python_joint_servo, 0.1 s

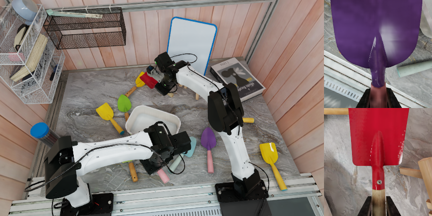R joints 29 131 116 -47 0 -18, 485 -30 102, 38 23 -89, 71 -70 12, 16. L joints -73 99 79 -74 -6 -104, 105 27 119, 7 10 -99, 52 -85 -5, 20. Camera -116 1 846, 55 -2 -84, -8 -100 -2
right.servo_j([0.507, 2.295, 2.025, -0.828, -0.001, -0.310])
right.gripper.move(0.016)
left.servo_j([-1.271, 1.735, 1.375, -1.286, -0.104, -1.820])
left.gripper.move(0.020)

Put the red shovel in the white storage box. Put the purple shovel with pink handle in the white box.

right.servo_j([0.501, 2.254, 2.019, -0.819, -0.004, -0.308])
right.gripper.move(0.000)
left.servo_j([-1.270, 1.710, 1.405, -1.298, -0.100, -1.819])
left.gripper.move(0.000)
